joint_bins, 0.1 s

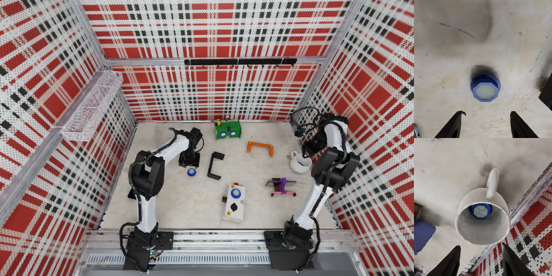R joints -26 123 118 -84 0 -56, 376 -485 135, -1 0 -100, 51 -86 0, 45. L joints -26 114 90 -66 0 -21, 339 143 77, -1 0 -100, -8 -100 0, 56. Camera -122 51 885, 63 0 -77, 0 -100 0

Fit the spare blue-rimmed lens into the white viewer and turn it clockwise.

128 128 128 128 128 128 117 128 129 127 130 128 128 150
